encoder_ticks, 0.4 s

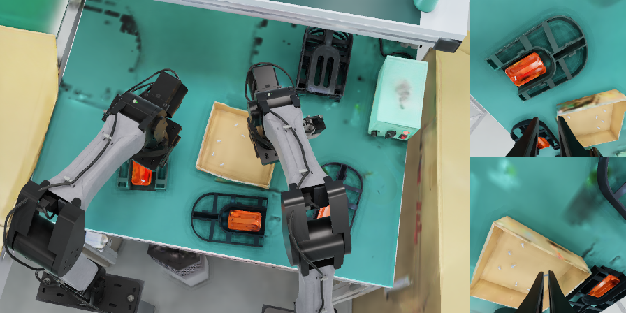R joints 23 116 90 -64 1 84, 350 -76 62, 0 0 -100, -88 -48 0, 8. L joints -18 94 71 -62 1 -89, 292 135 100, 6 -3 -100, 94 -33 6, 26. Camera -41 -86 1262, 29 6 -96, 19 -98 0
2312,3363,3071,1325,2057,3008,8,1839,3121,2859,1338,2061,1035,26

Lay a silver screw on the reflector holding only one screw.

2231,3236,2967,1293,2056,3002,0,1772,3261,3023,1263,2062,1002,26
